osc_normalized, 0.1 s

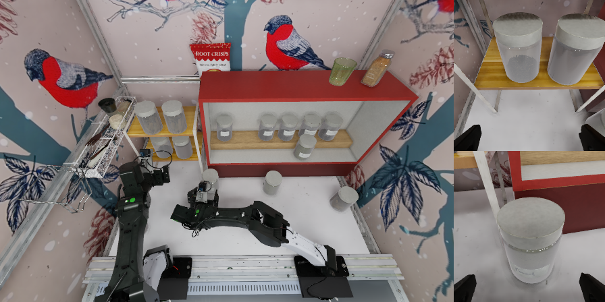R 299 160 96, 95 -15 -28, -16 -99 -3, 91. L 321 354 256, 90 0 -44, 0 -100 0, 92. Camera -123 66 883, 65 0 -76, -1 -100 0

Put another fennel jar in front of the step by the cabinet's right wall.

[-0.001, -0.002, -0.005, -0.003, 0.003, -0.002, -1.00, 0.000, 0.000, 0.000, 0.000, 0.000, 0.000, -1.00]
